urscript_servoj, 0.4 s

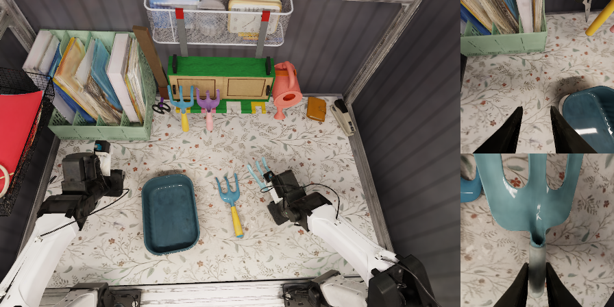R joints 23 78 43 -37 9 -5, 259 -221 62, 32 -2 -95, 43 -88 17, 23. L joints -1 70 47 -26 2 5, 339 289 149, 64 -6 -77, -9 -100 0, 44. Camera 12 -1 908, 46 -7 -89, -4 -100 5
servoj([0.3943, 1.3682, 0.7445, -0.6478, 0.1619, -0.0930]) # right
rq_move(192) # right
servoj([-0.0104, 1.2295, 0.8153, -0.4498, 0.0323, 0.0803]) # left
rq_move(135) # left

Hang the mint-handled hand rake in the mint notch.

servoj([0.4666, 1.3746, 0.7256, -0.3313, 0.2533, 0.0206]) # right
rq_move(254) # right
